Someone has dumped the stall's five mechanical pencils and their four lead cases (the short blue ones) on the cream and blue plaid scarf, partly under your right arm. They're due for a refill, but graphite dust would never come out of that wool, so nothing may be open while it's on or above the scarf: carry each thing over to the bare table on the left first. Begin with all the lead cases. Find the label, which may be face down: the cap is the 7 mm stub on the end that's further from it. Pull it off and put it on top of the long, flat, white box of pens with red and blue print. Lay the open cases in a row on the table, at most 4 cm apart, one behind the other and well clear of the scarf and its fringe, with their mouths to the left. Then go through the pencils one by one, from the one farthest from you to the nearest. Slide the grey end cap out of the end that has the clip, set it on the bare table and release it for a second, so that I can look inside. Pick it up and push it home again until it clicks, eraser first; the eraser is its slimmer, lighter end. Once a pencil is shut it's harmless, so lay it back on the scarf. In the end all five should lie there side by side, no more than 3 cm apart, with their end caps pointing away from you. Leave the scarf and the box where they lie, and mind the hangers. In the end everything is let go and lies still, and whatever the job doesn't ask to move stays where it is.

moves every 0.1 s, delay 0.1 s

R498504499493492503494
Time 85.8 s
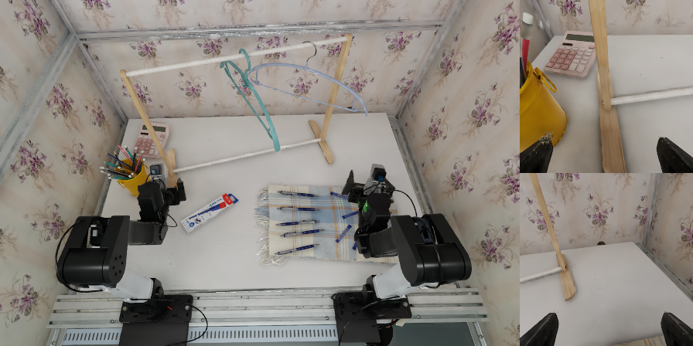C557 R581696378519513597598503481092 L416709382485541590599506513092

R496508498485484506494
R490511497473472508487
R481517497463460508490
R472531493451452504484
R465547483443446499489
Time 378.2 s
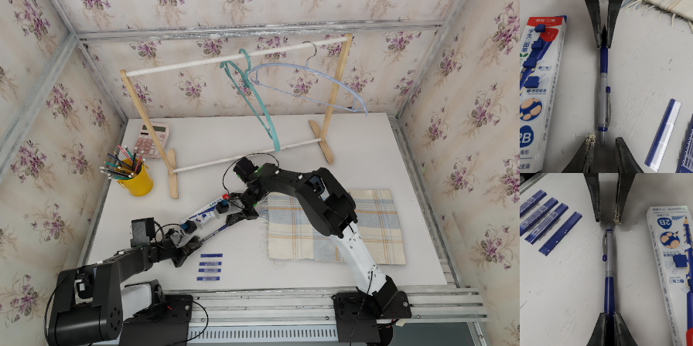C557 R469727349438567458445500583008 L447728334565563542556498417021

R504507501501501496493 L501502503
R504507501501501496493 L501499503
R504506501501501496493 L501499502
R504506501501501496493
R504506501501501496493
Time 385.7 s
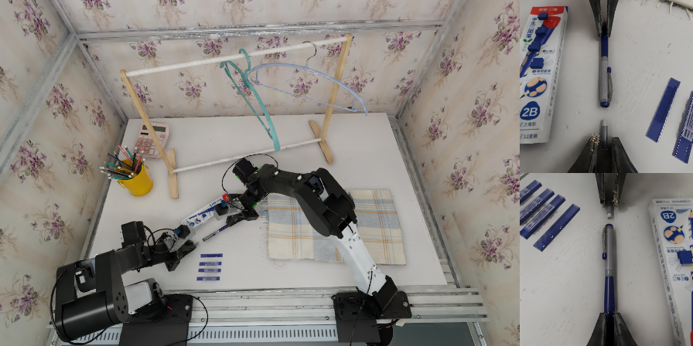C557 R469728349440569460445500583008 L442728332566562542554499416013

R504500500500501497493 L501499500500500500495
R504500500500501497493 L500499500500500500495
R504500500500501497493 L500499500500500500495
R504500500500501497493 L500499500500500500495
R504500500500501497493
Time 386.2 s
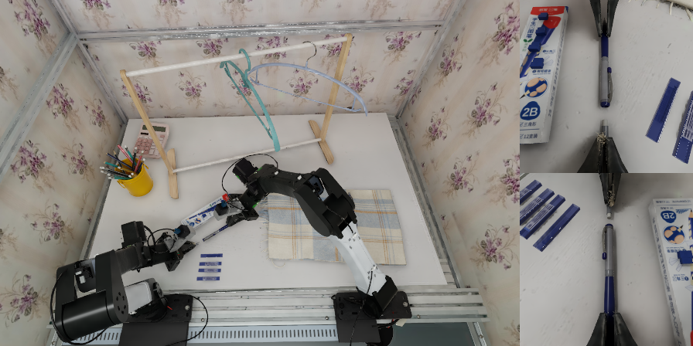C557 R469728349440569460445500583008 L442728332566562542555500416005

R504500500500501497493
R504500500500501497493 L499496500496500506506
R504500500500501497493 L499493500492500511500
R504500500500501497493 L498491502488500518500
R504500500500501497493 L495494503485498521500
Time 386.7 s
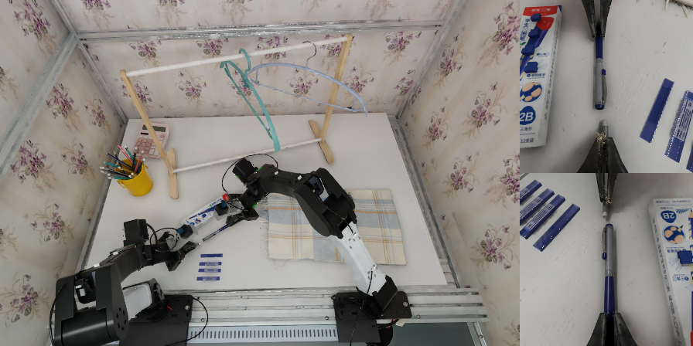C557 R469728349440569460445500583008 L443726332562569538551502414005

R504500500500501497493 L494499501481495524500
R504500500500501497493 L492502499480493525500
R504500500500501497493 L491503501486493519500
R504500500500501497493 L490503503491493513500
R504500500500501497493 L492504503495493508500
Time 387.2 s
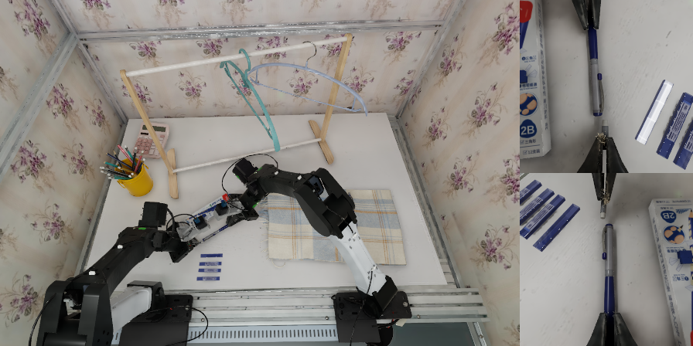C557 R469728349440569460445500583008 L444725331543587525551499414005

R504500500500501497493 L496501506498496505500
R504500500500501497493 L500498509500497503500
R504500500500501497493 L501497511501498502500
R504500500500501497493 L500495512
R504500500500501497493 L499495512503498501500
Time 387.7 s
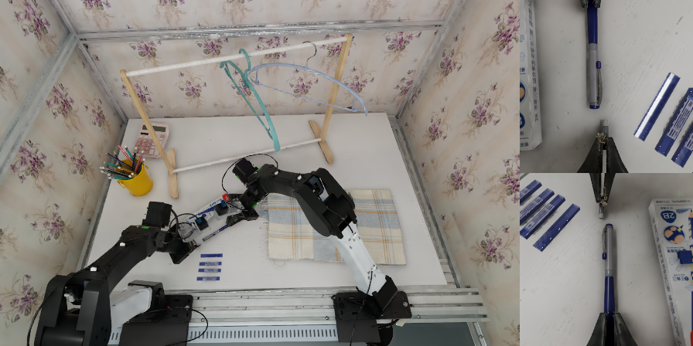C557 R469728349440569460445500583008 L444727330540589521553496415005

R504500500500501497493 L499494512503499501500
R504500500500501497493 L499495511503499501500
R504500500500501497493 L499495511503499501500
R504500500500501497493 L499496510
R504500500500501497493 L499498506
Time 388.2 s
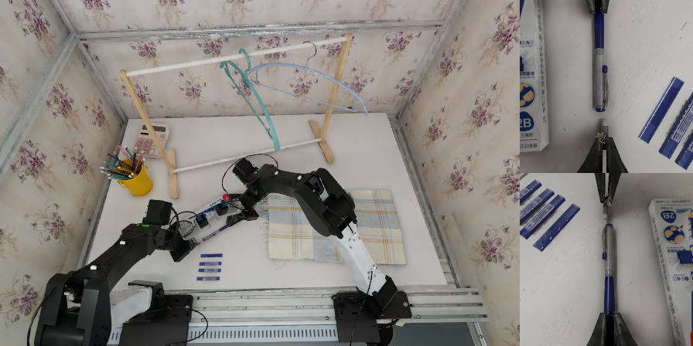C557 R469728349440569460445500583008 L444726332539589524554498416005

R504500500500501497493 L500499503
R504500500500501497493
R504500500500501497493
R504500500500501497493
R504500500500501497493
R504500500500501497493 L501500501
R504500500500501497493 L502500501
R504500500500501497493 L503500502
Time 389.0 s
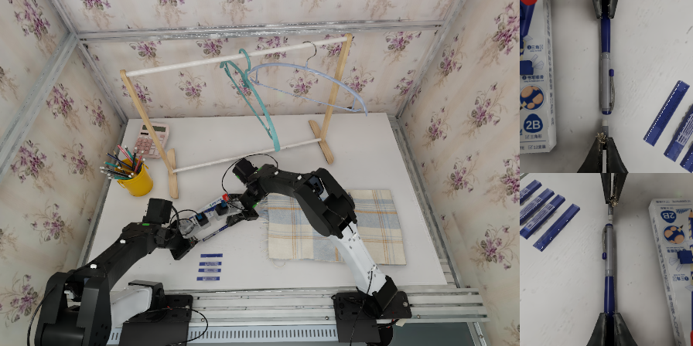C557 R469728349440569460445500583008 L444725333539589524554499416005

R504500500500501497493 L503500502
R504500500500501497493 L502500502
R504500500500501497493 L502500502
R504500500500501497493 L502500502
R504500500500501497493 L503500503
